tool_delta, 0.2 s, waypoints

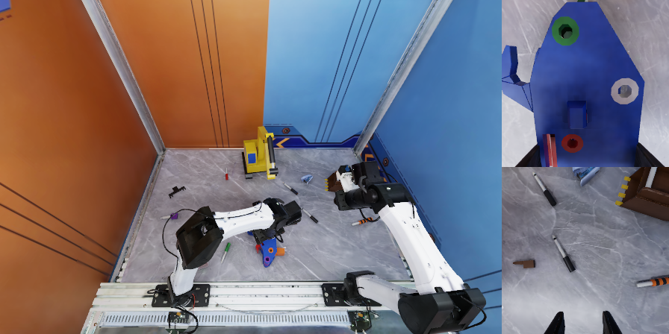R 327 656 396, -6 88 47, 99 0 14, 30. L 57 809 333, -9 98 18, 91 1 42, 71. Camera 874, 0 76 65, 100 0 0

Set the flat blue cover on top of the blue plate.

R500500500500500500501 L500498505500500500459
